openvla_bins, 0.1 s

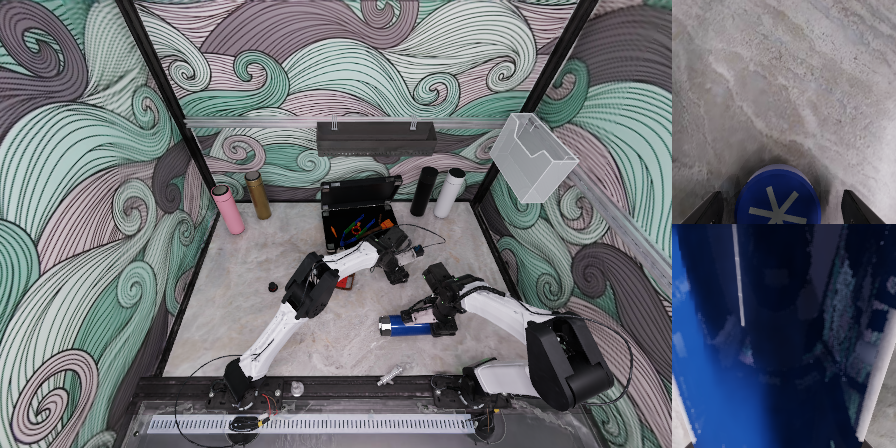R 302 310 842, 1 64 77, -4 -77 64, 65. L 229 173 971, 53 45 72, 26 73 -64, 68. Camera 876, -1 -65 -76

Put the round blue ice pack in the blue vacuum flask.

128 128 128 128 128 128 128 128 128 128 128 128 128 175
